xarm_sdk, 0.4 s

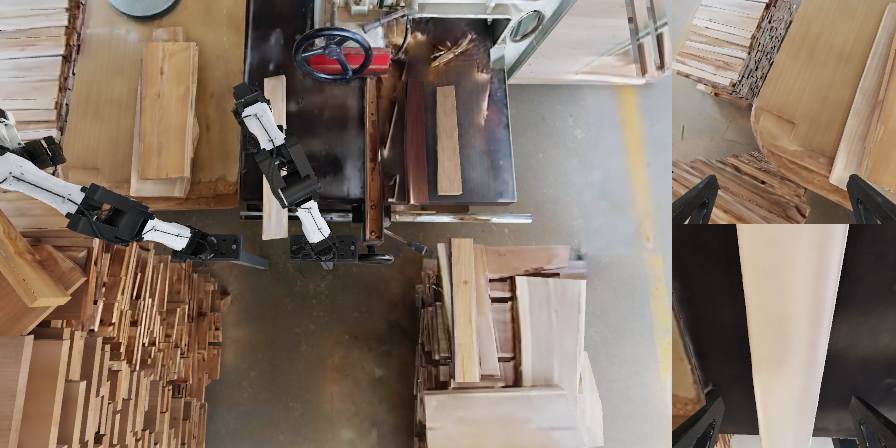R 302 -14 67, 0 1 -100, 5 -100 -1, 94. L 202 526 260, 47 34 -82, 39 -91 -15, 95. Camera -112 -217 1087, 17 0 -98, 1 -100 0
right.set_servo_cartesian([302.4, -13.7, 66.8, -179.6, 0.0, 2.7])
right.set_gripper_position(843)
left.set_servo_cartesian([202.5, 526.2, 259.8, -169.5, -33.8, 17.2])
left.set_gripper_position(850)

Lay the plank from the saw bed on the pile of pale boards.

right.set_servo_cartesian([302.0, -17.7, 38.0, -179.7, 0.3, 1.7])
right.set_gripper_position(850)
left.set_servo_cartesian([202.6, 526.1, 259.8, -169.6, -33.9, 17.3])
